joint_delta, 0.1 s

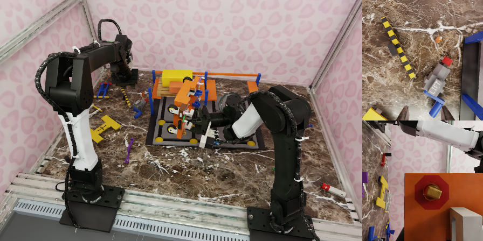R joints 31 118 46 81 -76 -86, 241 40 164, -32 95 5, -3 -6 100, 31. L joints -1 104 88 -49 -1 -8, 436 298 137, 38 2 -93, 12 -99 3, 33. Camera -278 -32 746, 67 10 -74, 15 -99 0

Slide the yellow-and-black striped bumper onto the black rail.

R500500500500500500469 L514543477594423392500
